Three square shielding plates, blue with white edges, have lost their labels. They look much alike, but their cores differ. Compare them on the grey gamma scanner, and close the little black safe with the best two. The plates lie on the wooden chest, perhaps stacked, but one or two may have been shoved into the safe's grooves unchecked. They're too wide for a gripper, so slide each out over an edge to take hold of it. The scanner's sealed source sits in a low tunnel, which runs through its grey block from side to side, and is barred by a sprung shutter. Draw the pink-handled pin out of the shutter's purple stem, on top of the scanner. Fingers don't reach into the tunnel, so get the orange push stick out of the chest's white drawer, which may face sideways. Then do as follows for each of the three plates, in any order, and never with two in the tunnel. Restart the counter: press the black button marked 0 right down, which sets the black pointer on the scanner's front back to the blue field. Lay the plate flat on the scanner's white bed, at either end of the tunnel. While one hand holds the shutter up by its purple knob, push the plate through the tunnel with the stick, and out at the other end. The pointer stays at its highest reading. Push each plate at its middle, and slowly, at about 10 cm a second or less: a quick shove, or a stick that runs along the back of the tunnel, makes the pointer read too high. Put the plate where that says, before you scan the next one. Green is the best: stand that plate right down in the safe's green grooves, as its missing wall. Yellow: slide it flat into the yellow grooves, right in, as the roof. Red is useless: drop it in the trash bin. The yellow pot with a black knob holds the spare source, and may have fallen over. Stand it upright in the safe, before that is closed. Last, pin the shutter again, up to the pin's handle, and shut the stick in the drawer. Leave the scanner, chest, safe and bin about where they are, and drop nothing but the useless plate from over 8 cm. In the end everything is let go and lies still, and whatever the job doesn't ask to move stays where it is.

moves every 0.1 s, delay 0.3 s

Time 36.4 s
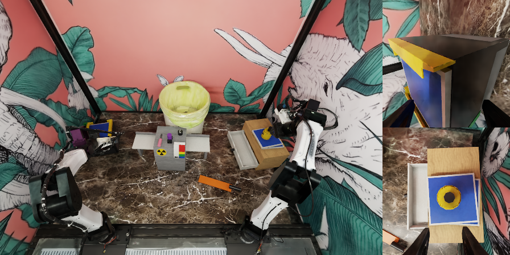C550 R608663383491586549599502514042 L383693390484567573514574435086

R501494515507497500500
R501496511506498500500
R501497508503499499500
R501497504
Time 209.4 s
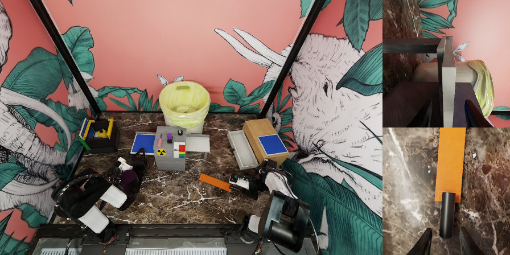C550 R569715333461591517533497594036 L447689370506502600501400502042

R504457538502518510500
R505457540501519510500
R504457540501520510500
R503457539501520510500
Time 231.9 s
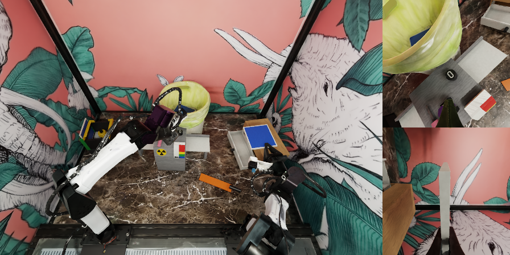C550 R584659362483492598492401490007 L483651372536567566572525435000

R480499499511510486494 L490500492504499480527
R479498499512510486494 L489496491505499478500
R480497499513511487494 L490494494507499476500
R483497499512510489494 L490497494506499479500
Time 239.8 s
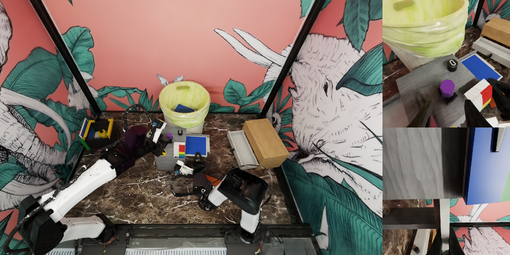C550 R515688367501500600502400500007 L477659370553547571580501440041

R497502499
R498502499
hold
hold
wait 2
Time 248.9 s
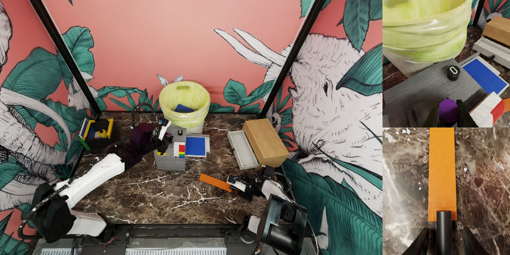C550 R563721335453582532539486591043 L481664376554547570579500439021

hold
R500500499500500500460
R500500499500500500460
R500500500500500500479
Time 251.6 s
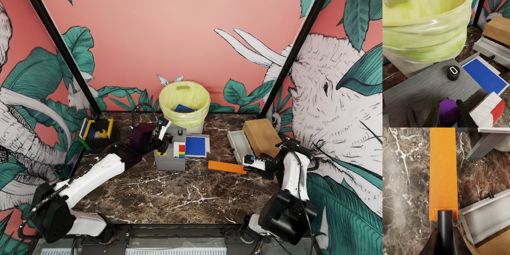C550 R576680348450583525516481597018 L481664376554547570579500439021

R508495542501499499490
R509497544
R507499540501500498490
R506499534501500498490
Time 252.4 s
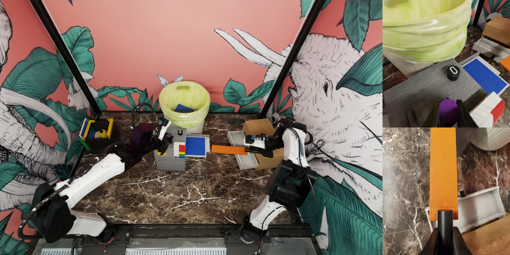C550 R580680369451584522511481598018 L481664376554547570579500439021

R495498508498497500490
R492498507497497500490
R491499504496497500490
R492499503496497500490
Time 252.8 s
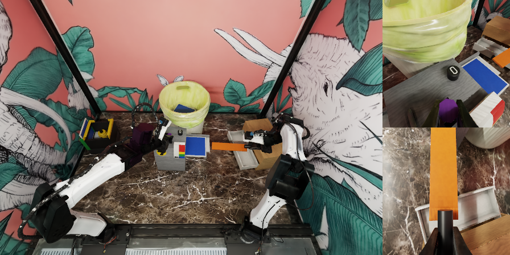C550 R579681374452585520509482598018 L481664376554547570579500439021

R492498503496497500490
R494498502496498500490
R496497500497499501490
R498497498
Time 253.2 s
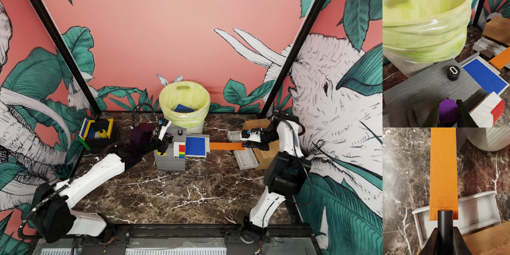C550 R577682376452586517505484599018 L481664376554547570579500439021

R499496498
R499496499
R499496499
R499497500
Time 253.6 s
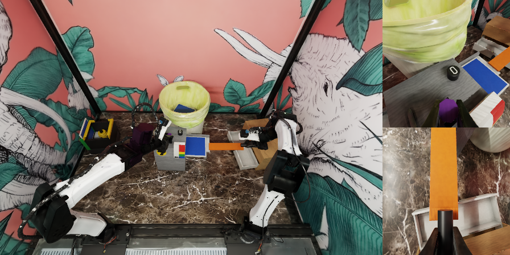C550 R576682376452586514504486599018 L481664376554547570579500439021

hold
hold
hold
hold
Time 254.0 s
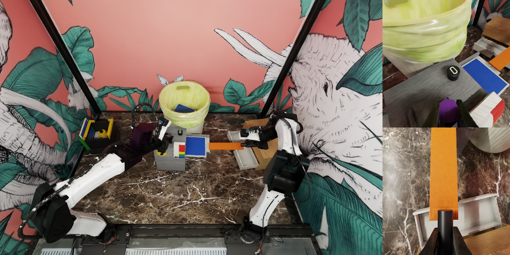C550 R576682376452586514504486599018 L481664376554547570579500439021

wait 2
R500502501 L500499500
R500504502500501499490 L499498500
R497507503499501499490 L499492501
R495510503 L499487501
R490510503 L500480502
R488510502 L500477503
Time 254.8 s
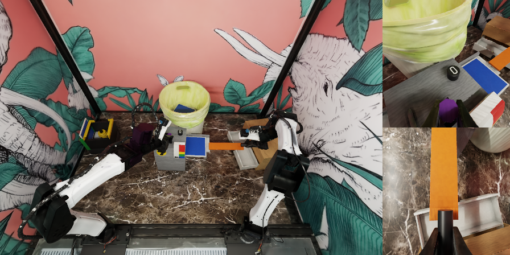C550 R576682376452586514505487599018 L481664376554547570579500439021

R485507502499501499490 L500482503
R484505502 L500488503
R482504502 L500488503503500498490
R480503501501501499490 L500488503503500498490
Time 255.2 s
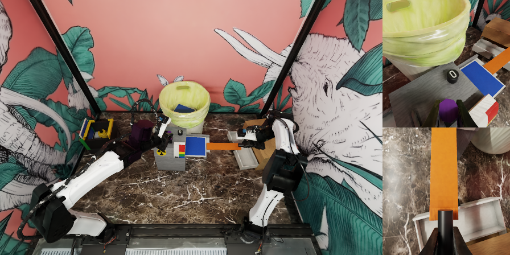C550 R572684377451586512506489599018 L481660376553550569579500439021

R479501501 L500488503503500498490
R478499501503501498490 L500488503503500498490
R478499501504500498490 L500488503503500498490
R478498501504500499490 L500488503503500498490
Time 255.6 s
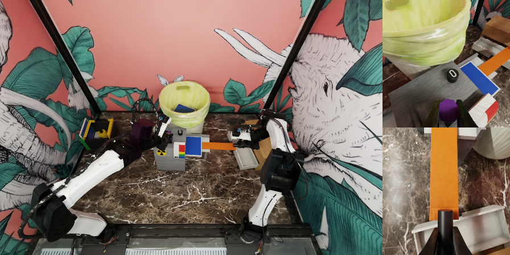C550 R566686377449586510506492599018 L481660376553550568579500439021

R478498501504500499490 L500489503503500498490
R477499502503501499490 L500489503503499498490
R476498502503501499490 L500489503504499498490
R476498502504501499490 L500489503504499498490
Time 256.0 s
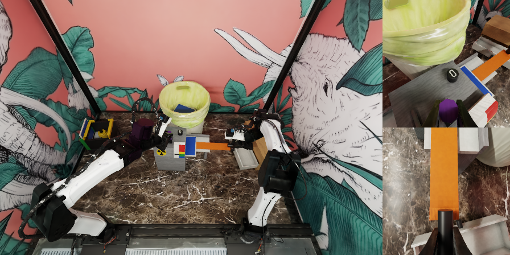C550 R559686378449586510506492599018 L481660376553551568579500439021

R477498501504501499490 L500489503503499498490
R478497501504501499490 L501490503503500498490
R478497502504501499490 L501490503503500498490
R478498503504501499490 L501490502503500498490
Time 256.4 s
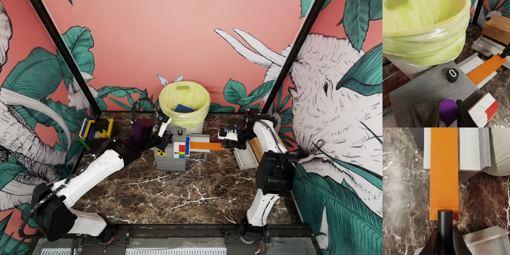C550 R550687378448585510506492599018 L481660376553551568579500439021

R477498503504501499490 L501490503503500498490
R477498503504501499490 L501490503503500498490
R477498503504501499490 L501490503503500498490
R478498502504501499490 L501490503503500498490
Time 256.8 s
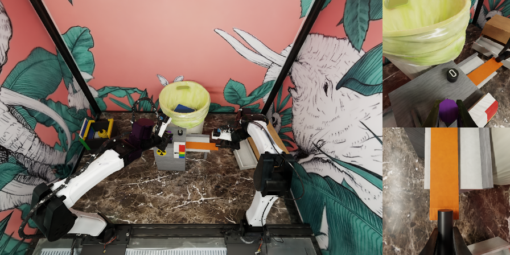C550 R543687378448585510506492600018 L481660376553551568579500439021

R478498502504501498490 L501490502503500498490
R477499502504501498490 L501491502503500498490
R477499502504501499490 L501491502503499498490
R477499503504501499490 L501491502503499498490
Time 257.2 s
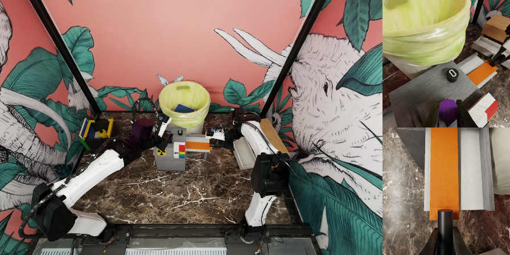C550 R534687378448585510506492600018 L481660376553551568579500438021

R478499504504501499490 L501491502503500498490
R478499505504501499490 L501491502503500498490
R477499505504501499490 L501491502503500498490
R476499507504501500490 L501491502503500498490
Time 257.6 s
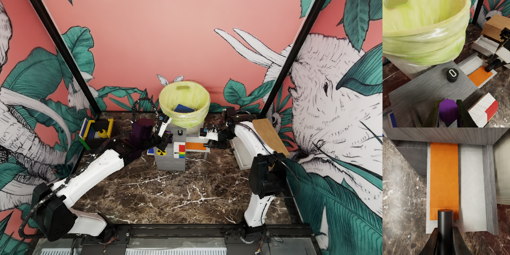C550 R528687378448585509505492600018 L481660376553551568579500438021

R474499508504500500490 L501491502503500498490
R468500507504499502490 L501492502503500498490
R479500509504500501490 L501492502503500498490
R484500510504501501490 L501492502503500498490
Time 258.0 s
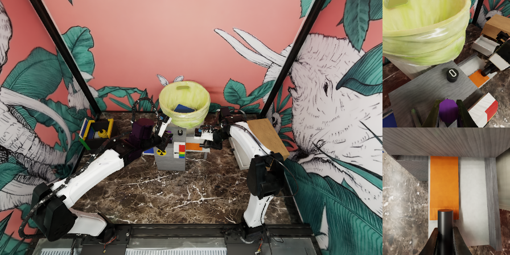C550 R521687377449586509506492600018 L481660376553551568579500438021

R485500510504501501490 L501492502503500498490
R483500510505501500490 L501492502503500498490
R486500510505500500490 L501492502503500498490
R488500510505500500490 L501492502503500498490
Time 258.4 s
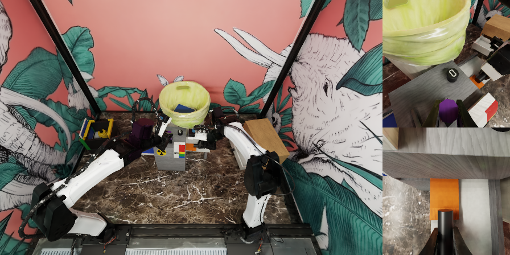C550 R515687377448585509505493600018 L481660376553551568579500438021

R490500510505500500490 L501492502503500498490
R489500510505500500490 L501492502503500498490
R487500509505500500490 L501492502503500498490
R486500509505500500490 L501492502503500498490
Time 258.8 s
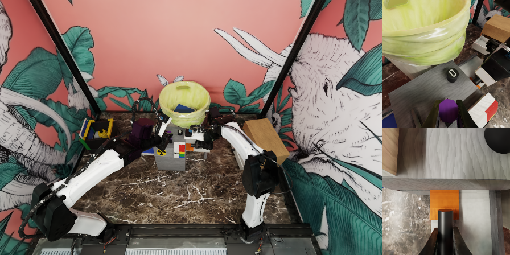C550 R512687377448585509505493600018 L481660376553551568579500438021

R489500509505500500490 L501492502503500498490
R492500510505500500490 L501492502503500498490
R495500510505500500490 L501492502503500498490
R496500510505500501490 L501493502503500498490
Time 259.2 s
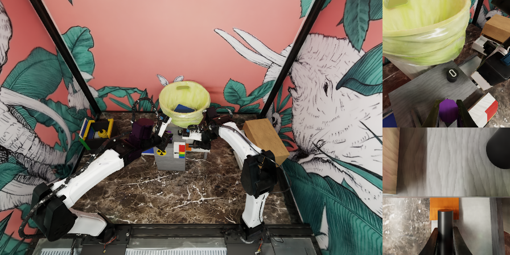C550 R509687377449585509505493600018 L481660376553551568579500438021

R497500510505500501490 L501492502503500498490
R496500509505500500490 L501492502503500498490
R497500508504500500490 L501493502503500498490
R498500506504500500490 L501493502503500498490
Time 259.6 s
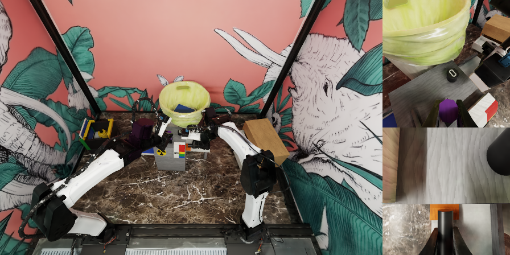C550 R509687377448585509505492600018 L481660376553551568579500438021

R499500505 L501493502503500498490
R500501503 L501493502503500498490
L501493502503500498490
R501501498 L501493502503499498490
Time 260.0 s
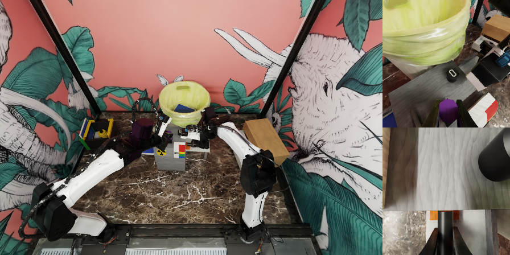C550 R508686380448585513505488599018 L481660376553551568579500438021

R501501497 L501493502503499498490
R501501497 L501493502503500498490
R501501497 L501493502503500498490
R501501497 L501493502503500498490
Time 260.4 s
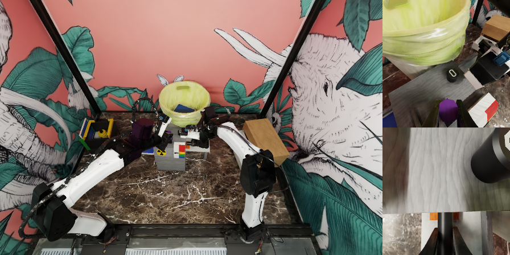C550 R508686380448584514505487599018 L481660376553551568579500438021

R501501497 L502493502503500498490
R501501497 L502493502503500498490
R501501497 L501493502503500498490
R501501497 L501493502503500498490
R501501497 L502493502503500498490
R501501497 L501493502503500498490
R501501497 L502493502503500498490
R501501497 L501493502503500498490
R501501497 L502493502503500498490
R507501495498498500490 L502493502503500498490
R512501493498496500490 L501493502503500498490
R526501492498496500490 L501493502503500498490
R539501490498495499490 L502493502503500498490
R542501490498496498490 L501493502503500498490
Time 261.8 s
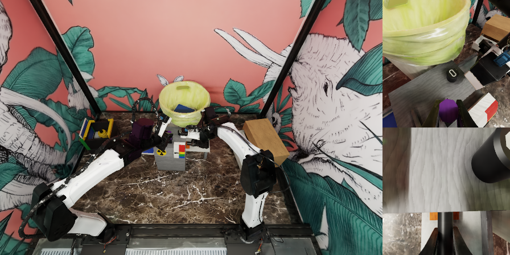C550 R508686380448584514505487599018 L481660376553551568579500438021

R547501492498498496490 L501493502503500498490
R547501493499498496490 L502493502503500498490
R544501493500498496490 L502493502503500498490
R547500493500498496490 L502493502503500498490
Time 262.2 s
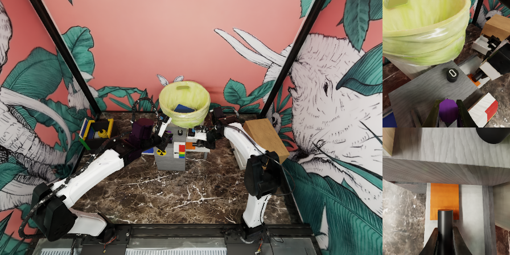C550 R518686378445583511503488599018 L481660376553551568579500438021

R549500494500498496490 L502493502503500498490
R546500494500498496490 L501493502503500498490
R547499492500498496490 L502493502503500498490
R548499490499498495490 L502492502503500498490
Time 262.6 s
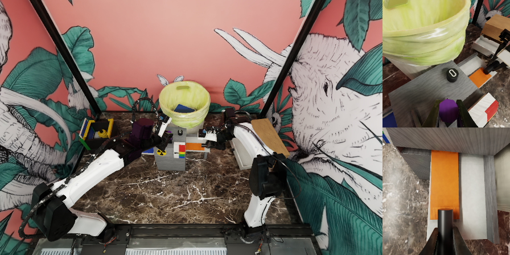C550 R530687377445583510502490599018 L481660376553551568579500438021

R546499490498498495490 L502492503503500498490
R546492495500499496490 L502491503504500497490
R545486501502501495490 L503490504504500497490
R545481508504502496490 L503490504505500496490
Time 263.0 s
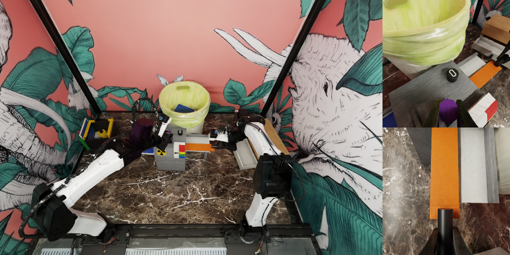C550 R544687376445583509503492600018 L481660376553551568579500438021

R542477513506508497490 L503500503504500497490
R540477514507512499490 L503510501504500497490
R530481509507517500490 L502515500503500497490
R522480506508521501490 L502519499501500498490
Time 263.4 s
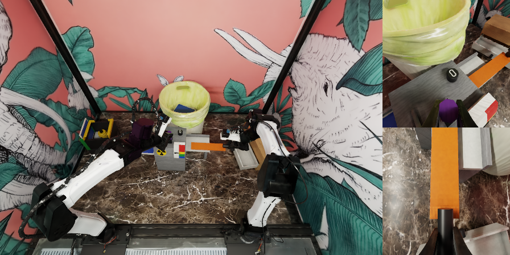C550 R557683377448585513508489599018 L481660376553551568579500438021

R516479504510524502490 L502520499499500500522
R515477505511526502490 L502521499498500501522
R517479509511528502490 L500525496495500504519
R519482511511529502490 L498564488483502514500
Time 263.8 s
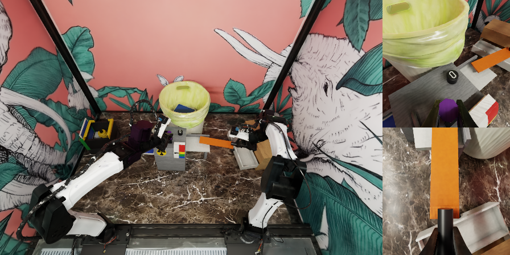C550 R565682376451584523525488596018 L481659376555545570579500438023

R516485513509521501490 L501600490473502522500
R513485514508514500490 L502616491469502525500
R511485515508508499490 L502617491468502525500
R509486512507505499490 L503617491468502525500
